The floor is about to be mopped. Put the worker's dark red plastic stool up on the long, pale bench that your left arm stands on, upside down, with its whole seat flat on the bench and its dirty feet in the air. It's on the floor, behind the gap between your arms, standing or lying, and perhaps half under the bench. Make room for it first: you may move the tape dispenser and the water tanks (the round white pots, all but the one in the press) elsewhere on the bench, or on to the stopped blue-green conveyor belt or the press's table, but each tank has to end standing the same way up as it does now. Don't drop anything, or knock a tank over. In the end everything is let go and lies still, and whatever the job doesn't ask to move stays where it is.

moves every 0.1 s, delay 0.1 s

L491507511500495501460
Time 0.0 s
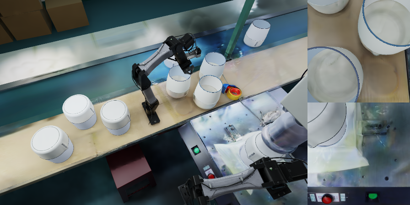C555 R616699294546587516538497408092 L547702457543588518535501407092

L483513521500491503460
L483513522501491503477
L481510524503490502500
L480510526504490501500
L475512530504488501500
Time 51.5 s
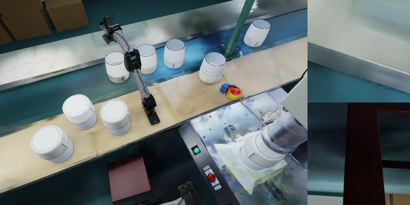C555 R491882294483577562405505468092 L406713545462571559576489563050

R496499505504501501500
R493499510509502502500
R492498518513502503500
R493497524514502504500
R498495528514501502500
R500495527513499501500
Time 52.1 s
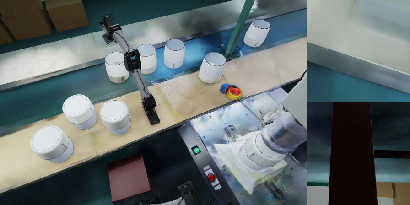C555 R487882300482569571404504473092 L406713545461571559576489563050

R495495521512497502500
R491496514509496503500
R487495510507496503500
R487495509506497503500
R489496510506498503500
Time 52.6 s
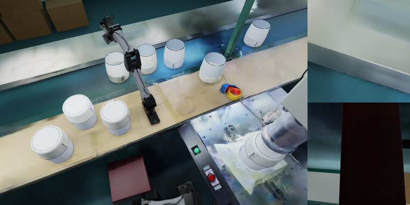C555 R487881306482561577404507472092 L406713545461571559576489563050

R491497510506498503500
R492497510506498503500
R491496510506498503500
R492495508506499504500
R491494506505499504500
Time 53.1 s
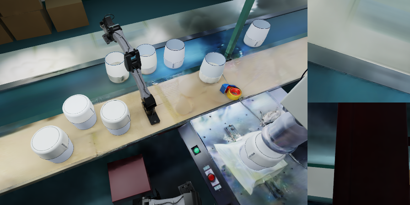C555 R487882308481559579405509471092 L406713545461571559576489563050

R491493505504500505500
R491494505504500505500
R491494504503500505500
R491494504503500505500
R491494504503500505500
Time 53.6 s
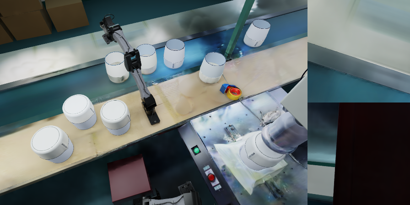C555 R487882309481558579405510470092 L406713545461571559576489563050

R492494503502500505500
R492495502502501504500
R493496500501500504500
R494497500
R495497499
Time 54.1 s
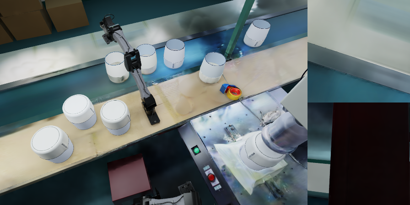C555 R486881310480556581405508470092 L406713545461571559576489563050

R496498499
R498499499
R498499499
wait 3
R498499499
R498500499
R497499499
R497500499
R498500499
R497500499
R499500499
R499500499500500500460
R499500500500500500460
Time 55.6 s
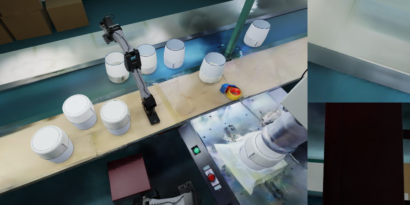C555 R485881310479555581405507470083 L406713545461571559576489563050

R500500500500501500460
R499500500499500500460
R498501499499500499460
R499501499499500499460
R499501499499500499460
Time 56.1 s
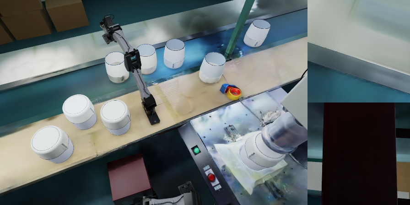C555 R485880310479554581405507471048 L406713545461571559576489563050

hold
hold
R498501499
R498500499
R498500499
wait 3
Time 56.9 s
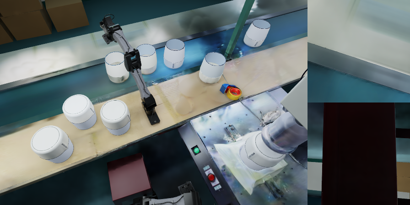C555 R485880310479555581405507471048 L406713545461571559576489563050

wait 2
R493492503499504500490
R486483507499508501490
R478470512497513502490
R474460518497517502490
R472449523497522504490
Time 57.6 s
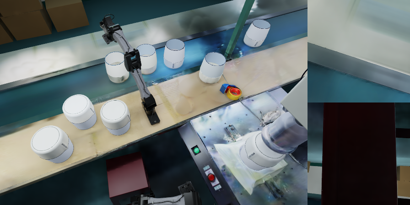C555 R480876310485559579403507476048 L406713545461571559576489563050

R471442527499525506490
R473437529499527508490
R474435529499528509490
R476435526499528511490
R473435524500528513490
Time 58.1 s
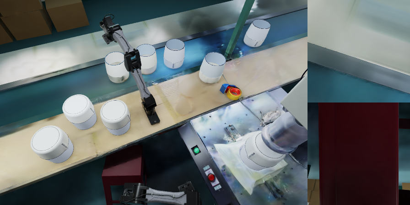C555 R469859316506573568400507501048 L406713545461571559576489563050

R469437521500526515490
R464438519501526517490
R459443515501524519490
R455447512500523521490
R454451507499522522490
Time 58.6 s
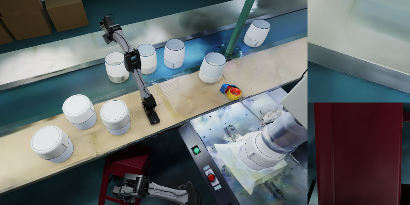C555 R465845314520587545405507529048 L406713545461571559576489563050

R455454503497522522490
R457458496495521521490
R459461491494521520490
R460463487493520519490
R460464484493520519490
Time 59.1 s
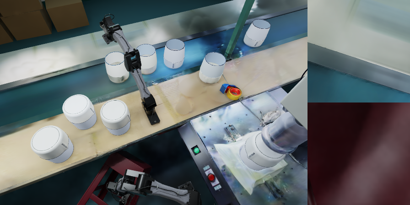C555 R458837306515596523413502549048 L406713545461571559576489563050

R461463478492520520490
R463463472492520520490
R467468479495515517490
R467464472494515519490
R467459466493516521490
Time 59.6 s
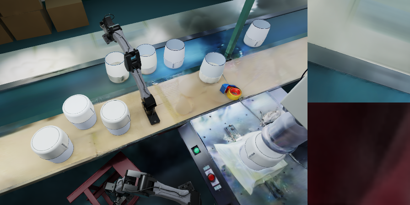C555 R455831296509599508424502565048 L406713545461571559576489563050

R470444460492518523490
R468434457491519525490
R462446472495515523490
R461441478495513524490
R463437481494512525490
